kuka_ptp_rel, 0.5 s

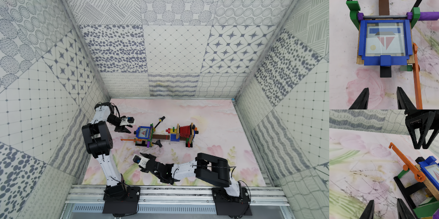R joints 77 122 64 35 25 -13, 186 217 81, 58 73 -36, 81 -47 35, 31. L joints 16 118 96 -80 35 114, 363 305 112, -4 -61 -79, -100 8 -2, 41. Camera -95 65 906, 62 1 -78, 1 -100 0

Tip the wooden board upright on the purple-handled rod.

R: PTP_REL {A1 -0.05, A2 0.01, A3 -0.04, A4 -0.01, A5 -0.09, A6 -0.01}
R: GRIP(30.8)
L: PTP_REL {A1 0.20, A2 0.09, A3 0.10, A4 -0.46, A5 0.37, A6 0.29}
L: GRIP(41.3)
